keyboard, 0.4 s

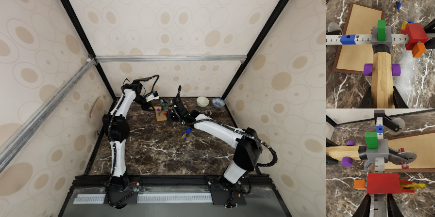R 43 608 435, -38 70 60, 92 33 19, 23. L -76 605 498, 63 77 3, 27 -18 -94, 28. Camera 799, 0 77 63, 100 0 0

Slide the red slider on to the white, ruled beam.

R> f1 x1 L> f1 w1 x28
